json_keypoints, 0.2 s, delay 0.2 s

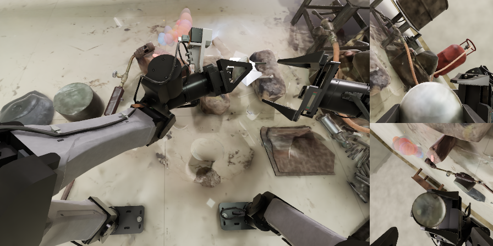R 277 -212 270, 59 71 -38, -72 27 -64, 83. L 319 -138 264, 35 -93 8, -56 -14 81, 64. Camera 54 1 555, 41 -3 -91, -3 -100 2
{"right": {"points": [205.4, -297.9, 315.3, 313.7, -226.1, 303.0, 239.4, -198.8, 237.4]}, "left": {"points": [276.9, -25.8, 254.4, 295.6, -143.7, 298.3, 343.2, -131.5, 229.7]}}

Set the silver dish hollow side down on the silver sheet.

{"right": {"points": [190.2, -356.9, 329.5, 310.7, -316.8, 299.2, 248.1, -322.4, 217.7]}, "left": {"points": [319.9, -70.3, 233.1, 360.7, -187.2, 212.4, 402.2, -142.3, 171.4]}}
